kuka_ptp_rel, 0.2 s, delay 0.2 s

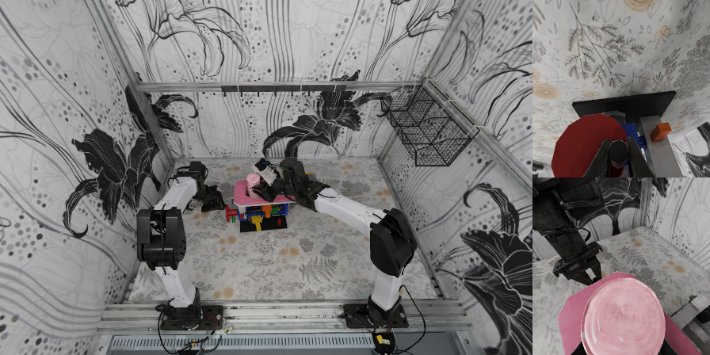R joints 39 108 86 -5 -23 -6, 384 96 236, 39 82 -42, 89 -46 -7, 40. L joints 0 106 81 -56 25 -95, 378 242 107, 17 -40 -90, 99 8 15, 14. Camera -129 58 895, 64 0 -77, -1 -100 -1

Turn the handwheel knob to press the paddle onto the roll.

R: GRIP(0.0)
L: PTP_REL {A1 -0.12, A2 2.05, A3 3.73, A4 -5.36, A5 0.34, A6 0.51}
L: GRIP(0.0)
